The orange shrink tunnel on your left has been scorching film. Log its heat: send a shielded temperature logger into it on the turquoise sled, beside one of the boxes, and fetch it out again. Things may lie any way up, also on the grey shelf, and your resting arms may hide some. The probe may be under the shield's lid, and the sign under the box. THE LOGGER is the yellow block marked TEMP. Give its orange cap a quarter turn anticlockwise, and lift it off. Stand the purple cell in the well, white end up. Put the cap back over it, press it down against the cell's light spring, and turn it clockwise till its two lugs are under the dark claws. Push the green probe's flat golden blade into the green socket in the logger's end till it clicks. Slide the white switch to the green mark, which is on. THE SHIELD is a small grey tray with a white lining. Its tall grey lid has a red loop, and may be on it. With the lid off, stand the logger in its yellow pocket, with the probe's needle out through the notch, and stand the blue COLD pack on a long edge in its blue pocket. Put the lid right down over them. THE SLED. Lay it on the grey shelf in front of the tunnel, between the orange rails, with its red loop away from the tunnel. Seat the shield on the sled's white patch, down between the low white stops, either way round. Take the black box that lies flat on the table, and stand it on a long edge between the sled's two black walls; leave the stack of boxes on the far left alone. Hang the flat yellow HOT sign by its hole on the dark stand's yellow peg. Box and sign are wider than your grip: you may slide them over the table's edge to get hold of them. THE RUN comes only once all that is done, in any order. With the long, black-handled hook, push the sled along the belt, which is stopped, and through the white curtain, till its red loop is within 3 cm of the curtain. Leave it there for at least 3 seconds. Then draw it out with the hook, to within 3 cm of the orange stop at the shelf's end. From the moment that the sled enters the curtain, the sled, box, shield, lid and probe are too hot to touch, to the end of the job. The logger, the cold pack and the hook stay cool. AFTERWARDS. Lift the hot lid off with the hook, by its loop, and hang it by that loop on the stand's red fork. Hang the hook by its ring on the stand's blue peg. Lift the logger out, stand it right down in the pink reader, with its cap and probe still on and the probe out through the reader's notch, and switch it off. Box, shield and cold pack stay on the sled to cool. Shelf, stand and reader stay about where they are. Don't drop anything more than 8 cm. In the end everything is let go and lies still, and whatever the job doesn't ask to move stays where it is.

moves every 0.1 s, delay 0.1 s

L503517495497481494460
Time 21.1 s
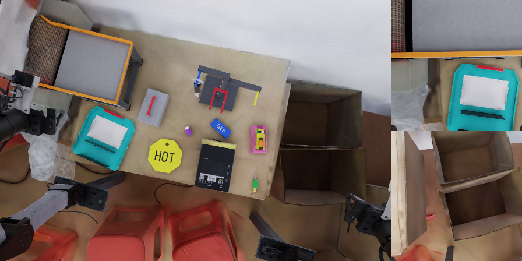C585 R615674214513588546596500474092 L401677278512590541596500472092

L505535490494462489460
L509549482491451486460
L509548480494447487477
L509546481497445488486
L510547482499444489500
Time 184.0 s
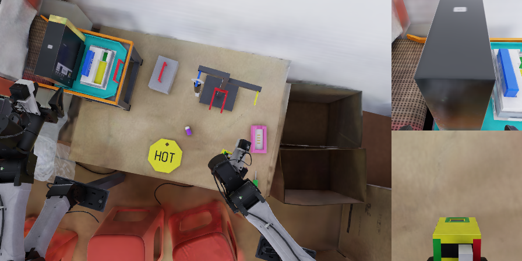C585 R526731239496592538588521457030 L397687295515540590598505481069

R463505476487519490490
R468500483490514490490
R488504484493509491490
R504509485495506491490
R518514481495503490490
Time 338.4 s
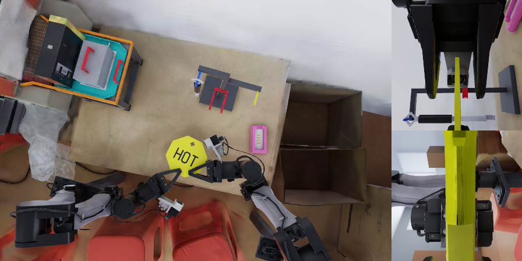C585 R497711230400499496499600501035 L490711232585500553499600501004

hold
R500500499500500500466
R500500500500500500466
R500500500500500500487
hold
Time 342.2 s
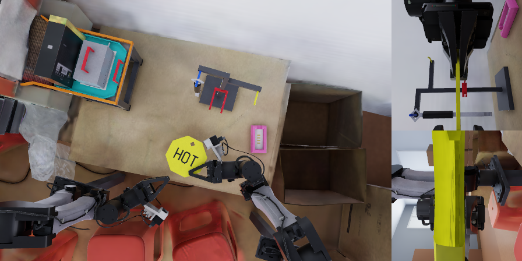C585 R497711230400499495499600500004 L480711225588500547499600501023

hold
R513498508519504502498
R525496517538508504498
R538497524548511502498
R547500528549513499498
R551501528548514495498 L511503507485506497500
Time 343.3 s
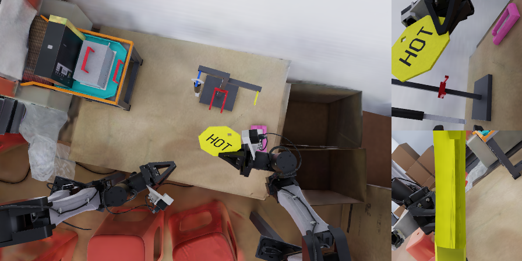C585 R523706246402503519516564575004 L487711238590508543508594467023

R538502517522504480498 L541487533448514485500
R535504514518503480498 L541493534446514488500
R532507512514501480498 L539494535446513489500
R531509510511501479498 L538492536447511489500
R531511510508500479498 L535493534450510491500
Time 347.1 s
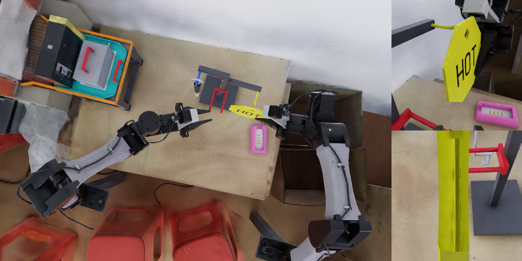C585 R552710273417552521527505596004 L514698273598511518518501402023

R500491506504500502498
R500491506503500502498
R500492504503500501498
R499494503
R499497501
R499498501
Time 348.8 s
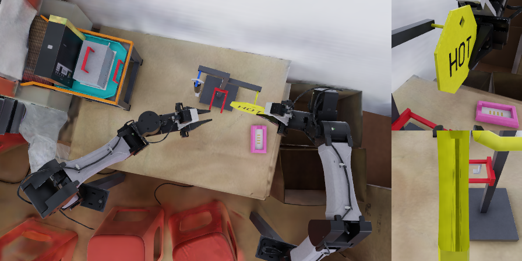C585 R552707276417550524527500596004 L514698273598511518518501402023

R503505504499500500498
R502504502
R503504501
R503504500
R503504500
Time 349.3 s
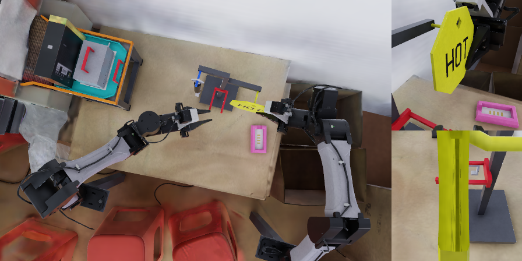C585 R552707278416549523526499596004 L514698273598511518518501402023

R503504500
R503504500
R503503500
R503504500
R503503500
R502503500
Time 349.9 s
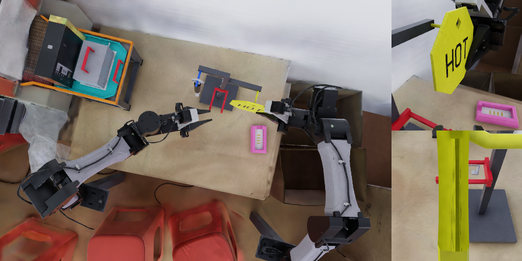C585 R552707278416550523526500596004 L514698273598511518518501402023

R501502500
hold
R497500498
R498501498
R498500499
R498500499
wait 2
R500502502
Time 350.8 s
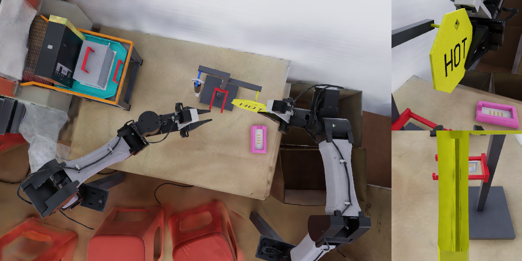C585 R553708278417550524528501596004 L514698274598511518518501402023

R500503504
R500504507
R501505509
R501505509501500500498
R502505508
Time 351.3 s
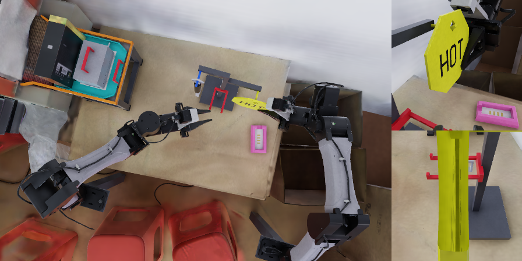C585 R553708280417550524528499596004 L514698274598511518518501402023

R502504508501501500498
R502503509
R501503506
R501503505
R500503503
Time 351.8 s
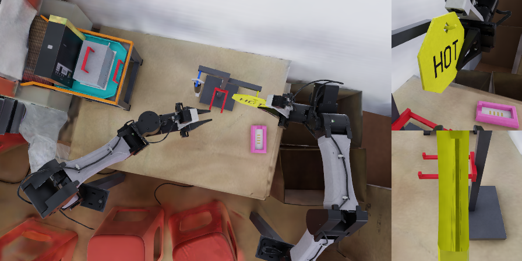C585 R554709282417550525528499596004 L514698274598511518518501402023

R500502502
R500502502
R500502502
R500502502
R500502502
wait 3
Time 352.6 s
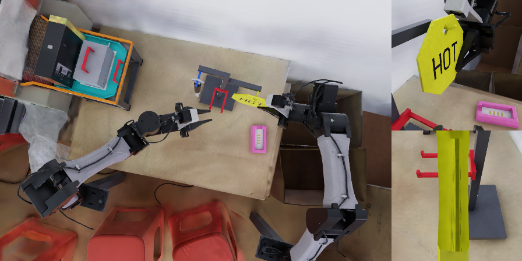C585 R554710283417550525529500596004 L514698274598511518518501402023

R500499501501500500520
R500499501501500500520
R500499501501500500514
hold
hold
hold
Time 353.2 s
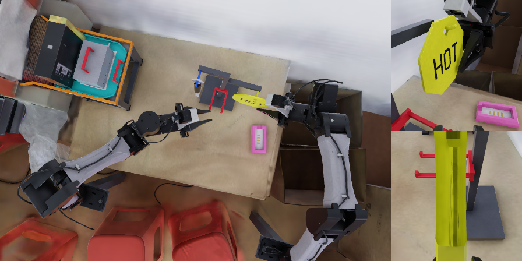C585 R554710283417550525529499596022 L514698274598511518518501402023

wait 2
R510494496500502500500
R518489493501504500500
R522486491501505500500
R520484491501504500500
R517476492503504500500
R513474491504503500500
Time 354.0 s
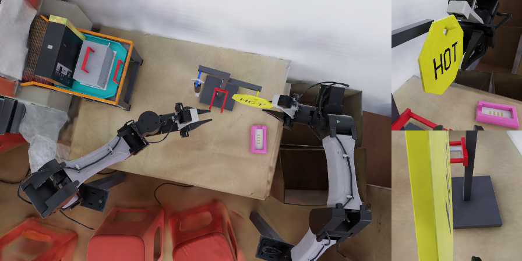C585 R559711283418550528533501595022 L514698274598511518518501402023

R512474490504503500500
R512477491503503500500
R512479492503503500500
R511481491503502500500
R510481491502502500500
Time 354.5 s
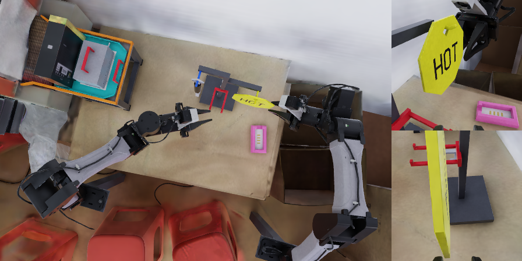C585 R563708282419550531536499593022 L514698274598511518518501402023

R510480491503502500500
R507481491503502500500
R505481490
R503483492
R502484493
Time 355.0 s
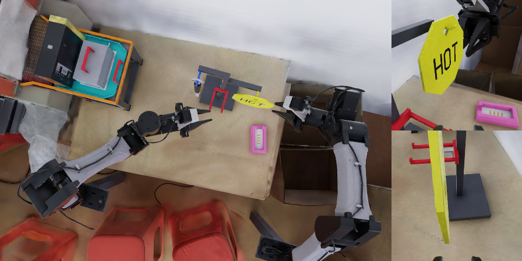C585 R565707281420550533537499593022 L514698274598511518518501402023

R502485493
R502485493
R502485495
R502490498
R501497499
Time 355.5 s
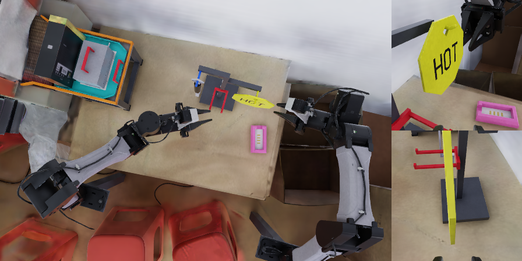C585 R566702279420549535538496592022 L514698274598511518518501402023

R500503499
R499504499
R499504500
R499502500
hold
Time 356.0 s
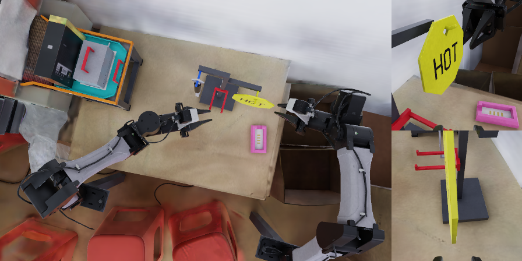C585 R566702279420549535538496592022 L514698274598511518518501402023

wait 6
R510502495495501498500 L475508504493491511500
R521503489491503495500 L450516509486482522500
R519485486492508486524 L431512510483478527500
R513471485495512477524 L424498509485477526500
R496450484501519471513 L425497506486478525500
R483425484509524467500 L426508501483479527500
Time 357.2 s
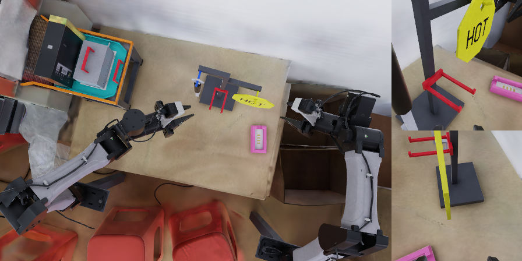C585 R572699277429560538545497589045 L497696277589531534537495407023

R466422486516530471500 L426513500482480528500
R462436492519536476500 L425506500482480528500
R462463504521542485500 L424495499484481526500
R464477517525545493500 L422489496485482525500
R463488524528546501500 L422489494485483525500
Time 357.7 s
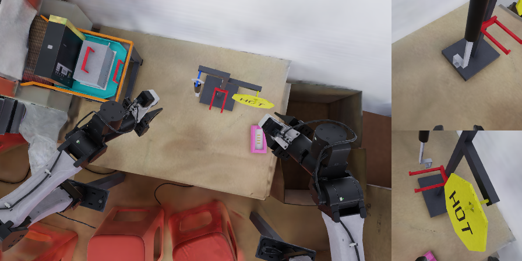C585 R550675267461567564561467572046 L473696282566561545560494420023

R461484527533546508500 L422491492484484525500
R462482530537545515500 L430487495485485521500
R462481530539543520500 L438484497487486518500
R463492532538542525500 L458492494490491513500
R463508532535540527500 L474503489491496510500
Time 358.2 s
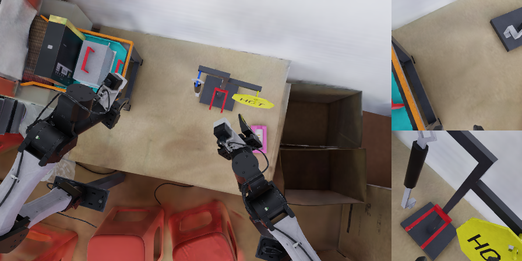C585 R526681270487544589585458533046 L450686287542576549576499435023

R462523530532538529500 L485511485492499508500
R461528527531536531500 L489507487494499506500
R461526525528530530500 L491503490496499505500
R461518524526524528500 L492502491496499504500
R481501518521518522500 L494501492497499503500
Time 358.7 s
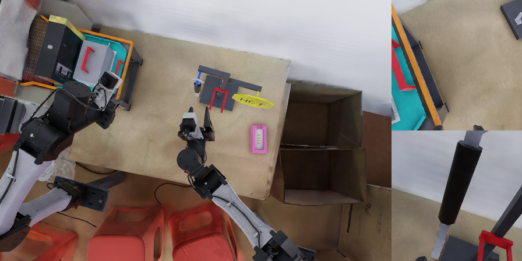C585 R504703281510519598597476495046 L446688285537581546578500437023

R499492514515514516500 L496499495
R511491510510512510500 L498499496
R511494510508510507500 L500498498
R510500507506509505500 L501498499
R511506505503508503500
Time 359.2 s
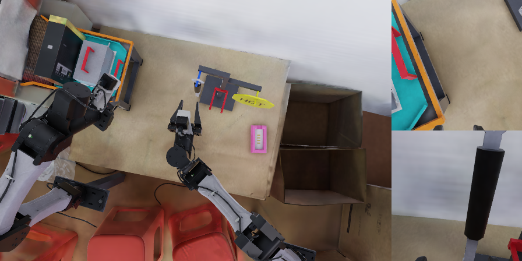C585 R499704285515508599599491486046 L444688284534583544578501438023

R511504504503508502500
R510501503503508502500
R509501503503508502500
R509502503503508502500
R508502503502506501500
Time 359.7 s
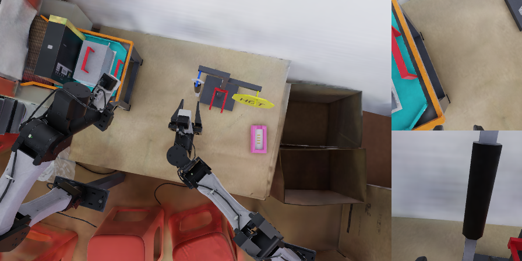C585 R499705286517508598598493483046 L444688284534583544578501438023

R507501501502505501500
R505498501501503501500
R502497500
hold
hold
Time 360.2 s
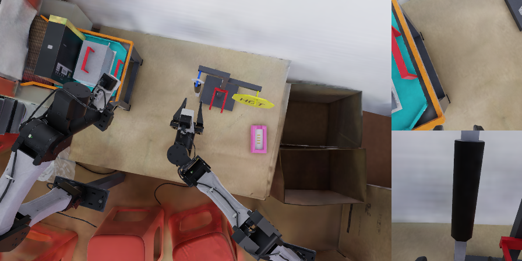C585 R502705287522506597597494478046 L444688284534583544578501438023

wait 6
R502501507501500500500
R504501514502502501500
R504501514
R506503515501502501500
R505504513501502500500
R503503513501502501500
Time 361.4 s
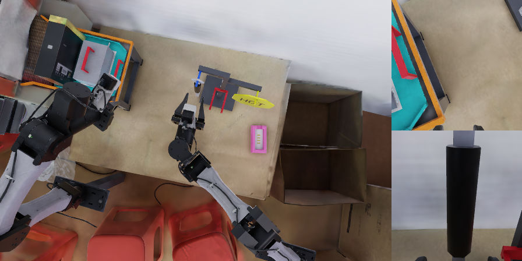C585 R503704291525504597597497475046 L444688284534583544578501438023

R503504511
R503505507
R503506507500501499500
R502506508
R502507510500501500500
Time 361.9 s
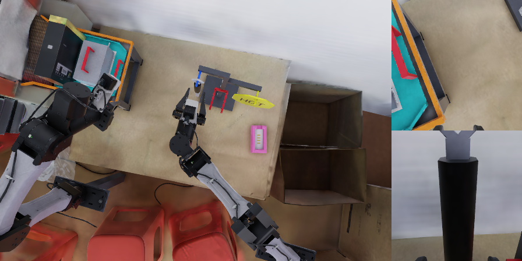C585 R504703294527502596596500473046 L444688284534583544578501438023

R503506509
R502505507
R501505504
R500506502
R499507501
